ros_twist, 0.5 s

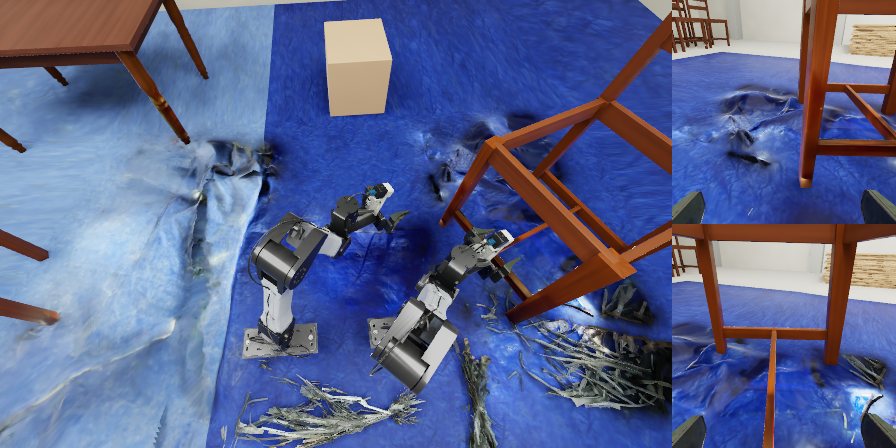R 165 -436 258, 35 -94 -1, -94 -35 3, 91. L 338 -186 242, 40 -92 -3, -92 -40 2, 92. Camera -122 10 957, 49 -2 -87, -7 -100 -2

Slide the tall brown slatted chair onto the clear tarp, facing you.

right_twist: {linear: {x: -0.123, y: -0.049, z: -0.002}, angular: {x: 0.01, y: -0.01, z: 0.01}}
right_gripper: {position: 0.092}
left_twist: {linear: {x: 0.000, y: -0.113, z: -0.005}, angular: {x: 0.01, y: 0.00, z: -0.11}}
left_gripper: {position: 0.092}
